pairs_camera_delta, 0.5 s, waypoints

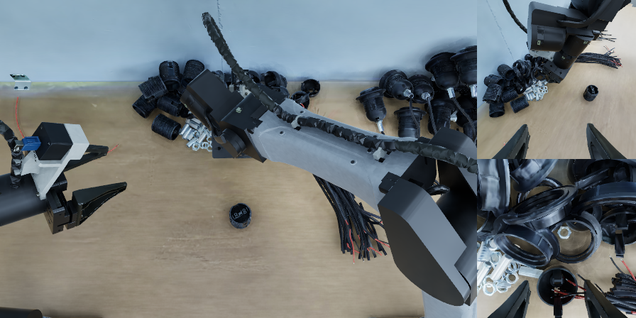R 6 -34 721, 0 0 100, 100 -3 0, 56. L -176 15 520, 77 -26 58, 51 80 -32, 58. Camera 687, 0 -35 -93

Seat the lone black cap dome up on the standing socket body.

R: position x=+0 y=+1 z=+1 rotation rx=+0.0 ry=-0.2 rz=+0.5 grip=-5 | L: position x=+1 y=+0 z=-2 rotation rx=+1.2 ry=+0.6 rz=+0.3 grip=-1
